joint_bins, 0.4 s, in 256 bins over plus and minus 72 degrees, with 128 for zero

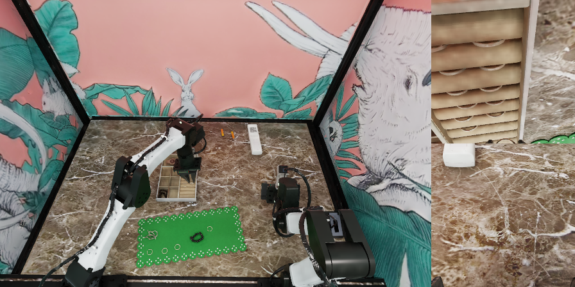R joints 3 86 19 34 8 0, 356 -312 57, 83 -10 -55, -7 -99 8, 91. L joints -35 150 142 -91 14 -30, 373 28 52, -26 -13 -96, 1 -99 13, 18. Camera -111 -60 884, 63 -1 -78, 1 -100 2

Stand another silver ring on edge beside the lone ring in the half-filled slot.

128 128 128 128 128 128 255 128 131 127 128 128 128 38
